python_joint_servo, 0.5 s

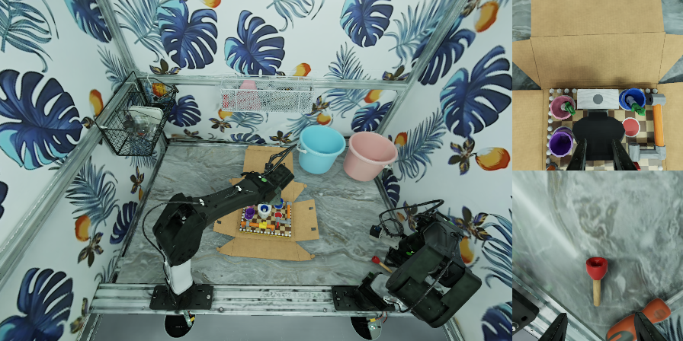R joints -48 69 43 -64 -4 -99, 125 -423 82, 4 7 -100, 77 -63 -1, 59. L joints -42 103 83 -44 -20 -37, 328 25 154, 52 -6 -85, -10 -99 1, 23. Camera -135 84 854, 64 -2 -76, 0 -100 3
right.servo_j([-0.832, 1.211, 0.747, -1.114, -0.075, -1.725])
right.gripper.move(0.059)
left.servo_j([-0.737, 1.790, 1.441, -0.773, -0.356, -0.644])
left.gripper.move(0.023)

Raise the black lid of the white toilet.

right.gripper.move(0.060)
left.servo_j([-0.623, 2.077, 1.959, -1.262, -0.115, -0.590])
left.gripper.move(0.022)
